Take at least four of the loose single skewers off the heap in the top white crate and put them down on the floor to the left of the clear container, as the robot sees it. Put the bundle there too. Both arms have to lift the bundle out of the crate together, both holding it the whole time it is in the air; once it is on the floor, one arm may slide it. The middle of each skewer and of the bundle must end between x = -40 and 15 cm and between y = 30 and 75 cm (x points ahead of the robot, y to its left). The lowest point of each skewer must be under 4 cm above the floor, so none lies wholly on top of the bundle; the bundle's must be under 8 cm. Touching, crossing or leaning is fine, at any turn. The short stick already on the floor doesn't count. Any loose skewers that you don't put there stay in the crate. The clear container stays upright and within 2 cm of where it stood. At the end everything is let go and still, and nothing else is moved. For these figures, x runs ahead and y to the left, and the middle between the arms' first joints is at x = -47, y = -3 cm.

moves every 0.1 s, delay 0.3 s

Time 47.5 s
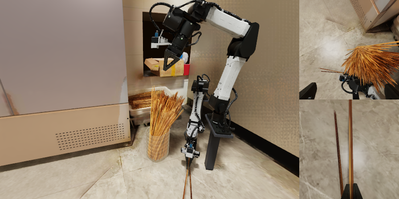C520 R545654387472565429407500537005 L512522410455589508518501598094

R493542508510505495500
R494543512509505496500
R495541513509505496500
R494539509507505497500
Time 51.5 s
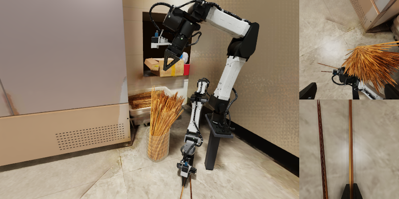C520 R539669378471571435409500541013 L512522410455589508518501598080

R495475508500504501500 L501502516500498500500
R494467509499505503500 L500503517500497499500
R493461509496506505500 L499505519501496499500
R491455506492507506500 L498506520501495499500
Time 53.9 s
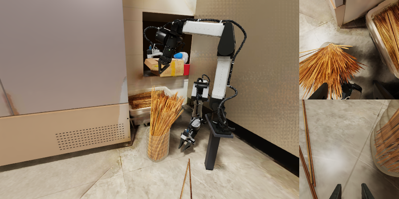C520 R546657434435556449431486571028 L510535458466593517517488598063

R495493547501515501500 L488506532503495502500
R496494539501512500500 L489505525502496502500
R491492539502514498500 L488507525503495502500
R488490541503516496500 L487506527504494502500
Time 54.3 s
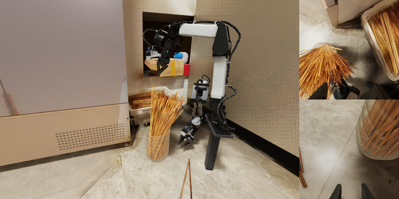C520 R548657444431558456437483576028 L509537466467592519514485598063

R489489540504516496500 L488506528504494502500
R486484537505517494500 L488508530503494501500
R484482534506517492500 L489509529503493501500
R484481537507518489500 L489509529504493502500
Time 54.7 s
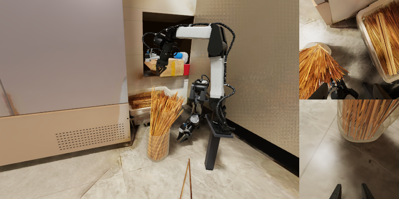C520 R547657457430563468446482582028 L508540473468593521512482598063

R486483540508517487500 L490511528504493502500
R492485543509516485500 L489511528504493502500
R497486546509514483500 L488513530504493501500
R500483547508512482500 L488514532504493501500
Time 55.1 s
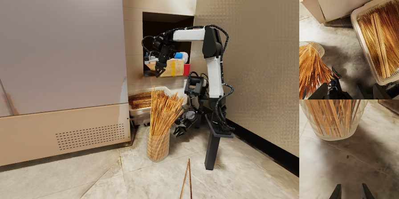C520 R540651466430569482459482590028 L507544482469592523508479597063

R502481547507511483500 L489513533504493502500
R505485538506508485500 L491510527504494502500
R507484536505505486500 L491509526504494502500
R509481536505503487500 L490509526504493502500
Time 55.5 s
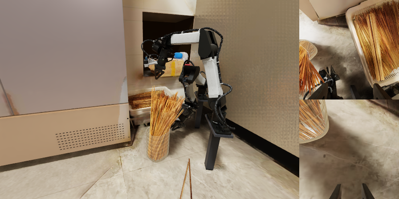C520 R535644479437578497472481594028 L506549490470592524503476597063

R509481534505502489500 L490509525503494502500
R508478533504501490500 L491511526503494502500
R508477533503499491500 L492512526503494502500
R509480529503498492500 L491509521502495503500
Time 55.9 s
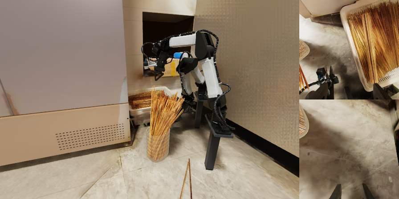C520 R534637489444583504478481596028 L505553497470592526499472596063

R509477528503497493500 L491510522502495503500
R511476527502496493500 L491511523502494503500
R512481522502496494500 L491508519502495503500
R511480526502496495500 L492511520502495502500
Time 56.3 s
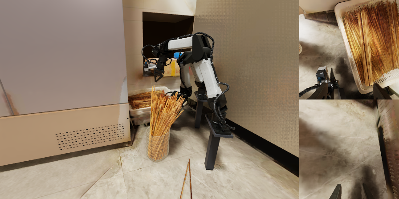C520 R533629498447585506480481596028 L505556503471592527496470595063

R514480527502495494500 L492512521502495502500
R515485521501495494500 L492509518502495503500
R513482523501496495500 L493514520502495502500
R516483525501495494500 L494516522502495502500
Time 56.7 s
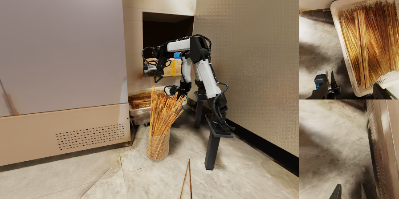C520 R533621506448585507480480596028 L505559508470591529493468594063

R518488521501495494500 L492514518501495503500
R517486524500496495500 L493517521501495503500
R521488524500494494500 L492518522502495503500
R520491521500495494500 L492515520502495503500
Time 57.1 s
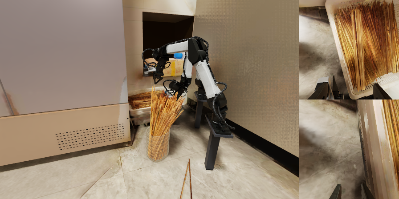C520 R533612515446584508482479596028 L505563513470591529490466594063

R520489522500495495500 L492520522502495502500
R523490523499493494500 L492524524502495502500
R522494519499494495500 L492519521502495503500
R523494520499494496500 L493524521502495503500
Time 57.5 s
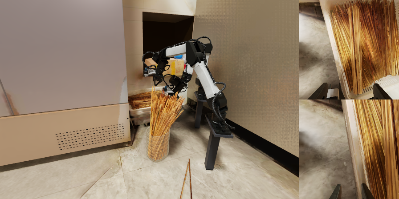C520 R534607522447584509481478596028 L505568518470591530487465593063

R527498517498493495500 L493525522502495503500
R529498524498494495500 L492530524502495503500
R528497524498494497500 L492534525502495503500
R527500520497492497500 L493536524502495503500
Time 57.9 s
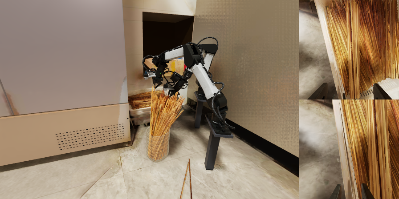C520 R538603533447584510482477596028 L504575523470590531485463592063

R527502517496491498500 L493536524502494503500
R524504514496491498500 L492538524503494503500
R520504510496490499500 L492539522503495504500
R514503504497490500500 L493534517502495503500
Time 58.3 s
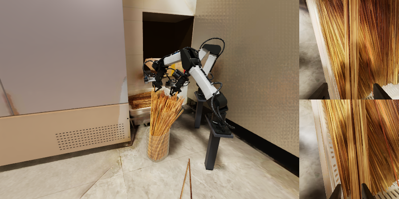C520 R545601546448585512485477596028 L504586529470590531482463591063

R509505499497491501500 L493530513501496504500
R505507495496492501500 L493527511501496504500
R504508494496493501500 L493523509501497504500
R502507495497495502500 L494522508501497503500
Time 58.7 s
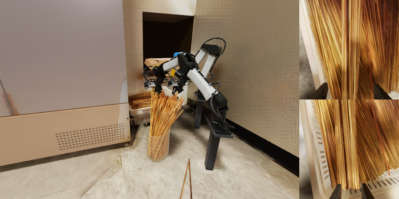C520 R550602552449585511482477596028 L504597534470590531479462590063

R500504496498496503500 L495521506500498503500
R500504496498496503500 L496521505499498503500
R501504496497497503500 L497520504499498503500
R502505495497497503500 L497520503499498503500
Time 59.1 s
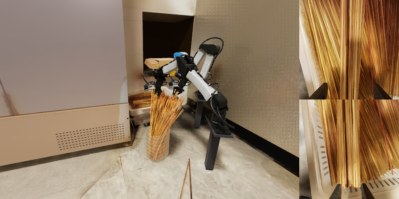C520 R551604552450586509480478595028 L503601536468589533479460589063

R502505494497497503500 L497519503499498503500
R501505494497497502500 L497520502499498502500
R501503493497497502500 L498520500498498502500
R500502493497497502500 L499518499498498502500
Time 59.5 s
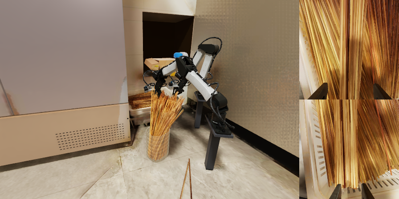C520 R552605553449586509480478595028 L503603537468588534479459589063

R500501493497497503500 L499515499498498502500
R500501493497497503500 L499515499498498502500
R500501493497497502500 L500515498497498501500
R501502492497497502500 L500515497497498501500
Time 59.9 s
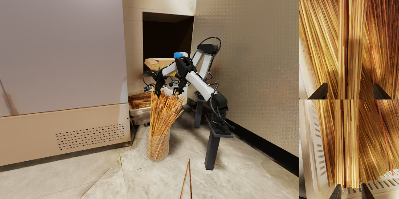C520 R552605553449586509479478595028 L502605538467588534479458588063

R501502492497498502500 L500515497497498501500
R501502492496498502500 L500515497497498501500
R501502492496498502500 L500516497497498501500
R501502492496498502500 L500515497497498501500
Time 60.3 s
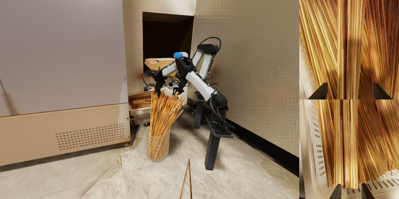C520 R552605554449585509479477595028 L502604538467588535479458588063

R501502492496498502500 L500514498497499501500
R501502492497498502500 L500511498497499502500
R501502493497498501500 L500509499498499502500
R501501495 L500508499
R500500497 L500509499
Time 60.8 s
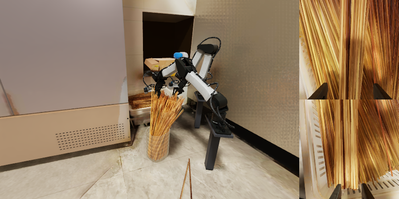C520 R552605553448585507479479595028 L502606537467588533478459588063

R500500497 L499509498
R500500497 L499509498
R500500497 L500509498
R500500497 L500509498
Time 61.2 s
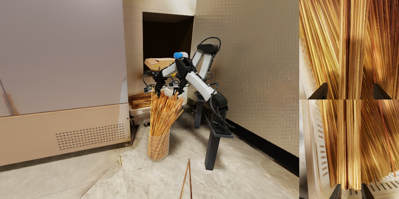C520 R552606552448585506478479595028 L502606537467588534478458588063

R500500497 L500509498
R501500498 L500509498
R501500498 L500509498
R501501498 L500509498
L500509498
L500508498
L500507498
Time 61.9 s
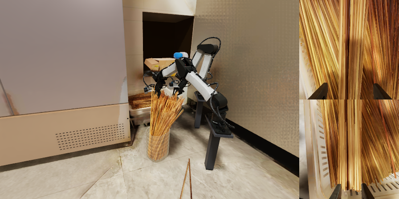C520 R551606552447585506477480595028 L502606538466588533479458588063

L500505498
L500505498
R497508499500501500540 L497511502
R492515499500502500540 L494517506500501500500
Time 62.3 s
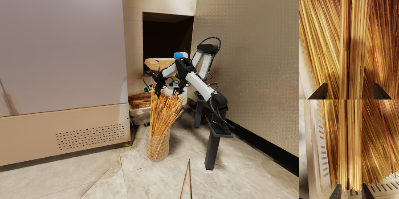C520 R551606552447585506477480595028 L502607537466588533479459589063

R488519501500502500524 L492522510
R485516505502503502500 L491518511501502500500
R483510511505504503500 L490510511502502501500
R483506512506504504500 L491505510502502501500
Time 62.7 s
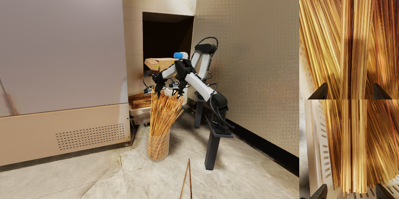C520 R552611550450586502476484596068 L502612538466589531478460589063

R487505511505504502500 L492503508502502501500
R488504511505504502500 L493504507
R489505511504504501500 L494505505
R490505510504503501500 L494505505
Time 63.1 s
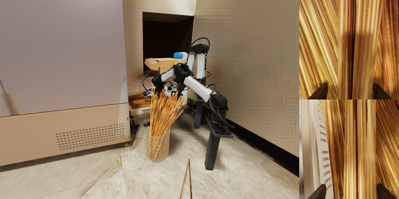C520 R548615550448586502477484596069 L500617541466588533479459589063

R490506509504503500500 L494507504
R492505508503503500500 L496508501499503499500
R494503506503502499500 L499509499498503499500
R497501506502503499500 L501509496497503498500
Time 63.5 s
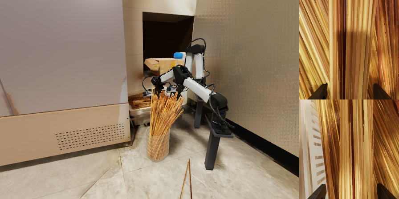C520 R546617551447585504478482596069 L499617544464587534479457588063

R498501505502502498500 L501509496498503498500
R498501505502502498500 L501509496498502498500
R498501505502502498500 L502509496498503498500
R498501505502502498500 L502509496498503498500
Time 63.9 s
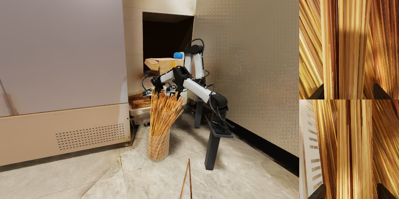C520 R545617552446584504479481596069 L498617544464586535480456587063

R498501505502502498500 L501509496497502498500
R498501505502502499500 L502509496497503498500
R499501504 L501509496498503498500
R500500503 L501509495498502498500
R499499502 L502509496498502498500
R498499502 L502509496498503498500
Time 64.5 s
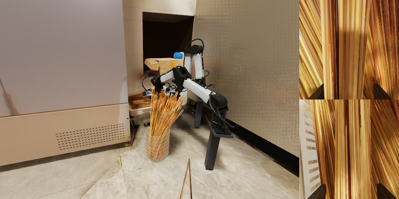C520 R545618552447585506479481596069 L498617544464586535480456588063

R498499502 L502509496498502498500
R498499502 L501509495498502498500
R499499502 L501509495498502498500
R498499502 L501509495498502498500
R498499502 L502509496498503498500
R498499502 L502509496498503498500
R499499502 L502509496498502498500
R498499502 L502509496498502498500
R498499502 L502509496498502498500
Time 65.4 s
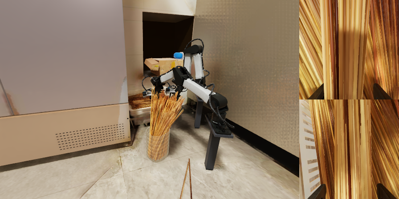C520 R545618552448585506480481596069 L498617544464586535480456588063

R498499502 L502509496498502498500
R498499502 L502509496498502498500
R498499502 L502509496498502498500
R498499502 L502509496498502498500
R498499502501500500495 L502508496498501498495
R498498502501500500495 L501508495498501498495
R499499502500500500490 L501508496498500498490
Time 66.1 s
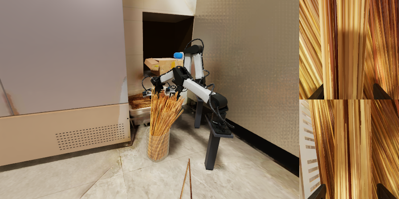C520 R545618552448585506480481596069 L498617545464586535481456588063

R500499501500501500490 L500507496499500498490
R501500500500500500490 L500506496499500498490
R501500500500500500490 L500505497499500498490
R501500500500500500490 L500505497499500498490
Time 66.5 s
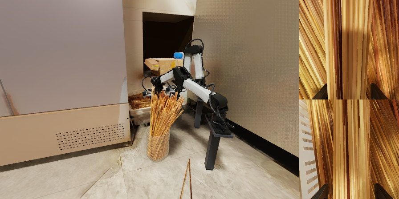C520 R544617553448585507480480596058 L498618544465587535482457589051

R501500500500500500490 L500504497499500498490
R501500500500500500490 L500504497499500498490
R502500499499500500490 L500504497499500498490
R502500499499500500490 L500504497499500498490
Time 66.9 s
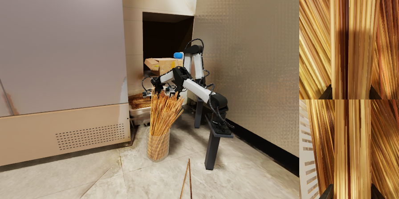C520 R544617553448585507480479596044 L498618544465587534482458589042

R501500499499500500490 L500504497499500498495
R502500499499500500490 L500504497500500498495
R502500499499500500495 L500504497500499498495
R501500499499500500495 L500504497500499498505
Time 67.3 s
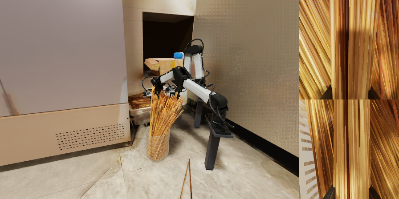C520 R544617553448585507480479596040 L498618544465587534482458589041

R501500499499500500495 L500504497
R502500499499500500505 L500504497
R501500499 L500504497
L500504497
